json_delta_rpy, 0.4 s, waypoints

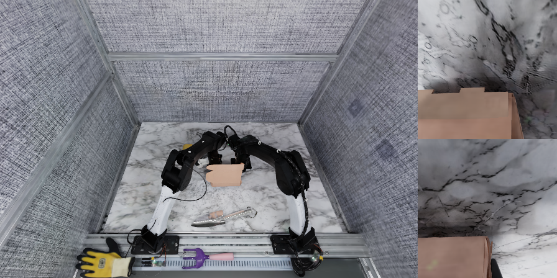R 339 -92 28, -6 1 -100, 2 -100 -2, 4. L 342 25 30, -20 -19 -96, 96 -24 -15, 0. Camera -124 72 881, 64 0 -77, 0 -100 0

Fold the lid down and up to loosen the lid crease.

{"right": {"position": {"x": -0.3, "y": 0.9, "z": 0.9}, "rotation": {"roll": 0.3, "pitch": 0.1, "yaw": 0.3}, "grip": 0.00}, "left": {"position": {"x": 0.9, "y": 2.8, "z": -8.1}, "rotation": {"roll": -0.1, "pitch": -0.1, "yaw": 0.1}}}
